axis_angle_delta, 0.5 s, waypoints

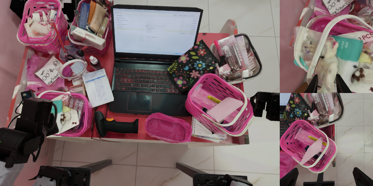R 272 -362 307, 43 -1 -90, -3 -100 0, 95. L 202 344 195, 33 37 -87, 38 -89 -24, 33. Camera 125 -13 860, 28 4 -96, 4 -100 -3

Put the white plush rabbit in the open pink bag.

left position: 0.9 0.1 -1.0; rotation: -0.57 -0.44 -0.70 1.8; gripper: 3.2
